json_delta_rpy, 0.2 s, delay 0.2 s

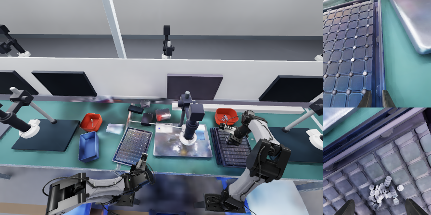R 341 -399 79, 5 14 -99, 86 -50 -3, 64. L 190 174 23, 80 -3 -59, -20 -95 -22, 15. Camera -44 27 890, 62 4 -78, 5 -100 -1

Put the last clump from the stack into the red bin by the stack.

{"right": {"position": {"x": -0.6, "y": 0.1, "z": 0.1}, "grip": 0.70}, "left": {"grip": 0.00}}
